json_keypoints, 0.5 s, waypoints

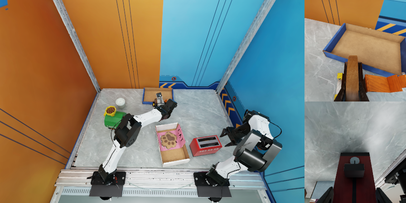R 193 -406 115, -5 37 -93, -99 -14 0, 59. L 481 5 129, 85 25 -46, 30 -95 3, 15. Camera -123 40 882, 64 1 -77, 1 -100 0
{"right": {"points": [199.6, -450.7, 226.3, 232.4, -400.5, 115.1, 154.1, -411.7, 115.1]}, "left": {"points": [378.4, -25.0, 183.6, 486.0, -11.3, 129.3, 475.5, 22.0, 128.3]}}

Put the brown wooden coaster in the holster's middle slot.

{"right": {"points": [199.6, -450.6, 226.5, 232.8, -400.5, 115.3, 153.9, -411.7, 115.3]}, "left": {"points": [380.2, -26.4, 161.7, 484.2, -4.5, 105.1, 478.2, 14.5, 104.9]}}
